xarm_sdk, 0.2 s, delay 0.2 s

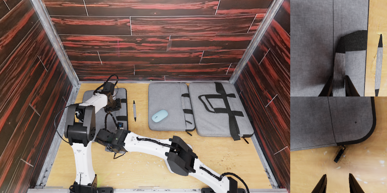R 225 216 52, 34 22 -91, -3 -97 -25, 38. L 480 240 44, 38 -15 -92, 10 -97 20, 18. Camera -124 50 905, 63 1 -78, 1 -100 -1
right.set_servo_cartesian([225.5, 216.1, 51.6, -164.9, -19.0, -7.0])
right.set_gripper_position(340)
left.set_servo_cartesian([479.7, 239.8, 44.1, 167.7, -20.5, 10.4])
left.set_gripper_position(164)

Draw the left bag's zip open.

right.set_servo_cartesian([226.1, 218.1, 53.6, -164.4, -19.0, -7.0])
right.set_gripper_position(332)
left.set_servo_cartesian([468.4, 236.8, 43.5, 167.0, -18.5, 11.1])
left.set_gripper_position(0)
